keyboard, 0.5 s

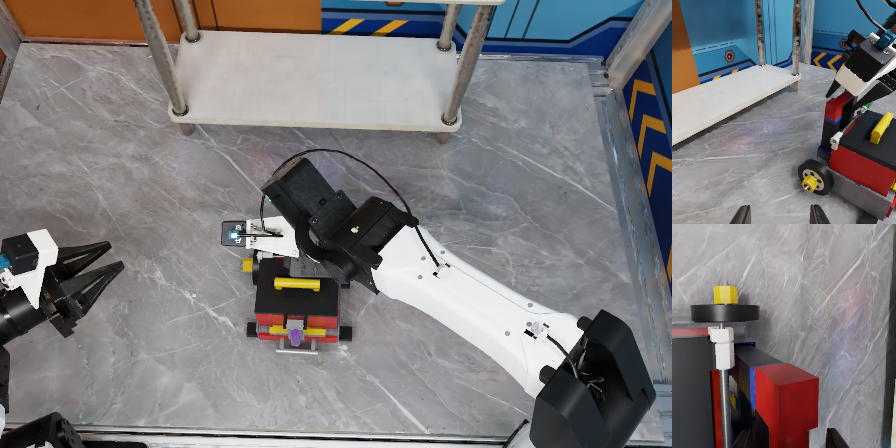R -33 737 341, -29 84 45, 3 -46 89, 39. L -268 685 279, 78 11 61, 61 1 -79, 31. Camera 890, 2 90 43, 100 -2 0

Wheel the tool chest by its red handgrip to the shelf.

R> i1 x9
